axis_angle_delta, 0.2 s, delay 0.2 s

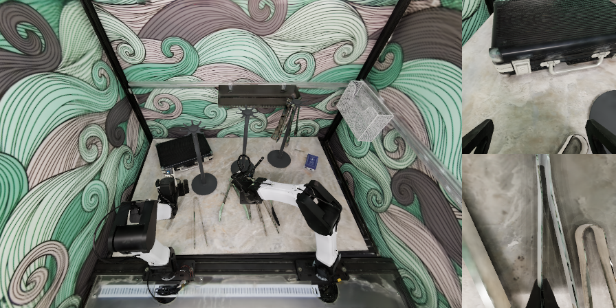R 310 -33 21, 36 -1 -93, 0 -100 1, 2. L 377 343 64, 85 16 -51, 18 -98 -1, 94. Camera -130 60 887, 65 0 -76, 0 -100 0

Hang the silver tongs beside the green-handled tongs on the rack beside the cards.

right position: 1.0 -0.9 6.6; rotation: 0.54 -0.75 0.38 7.1; gripper: 0.0
left position: 0.0 0.0 0.0
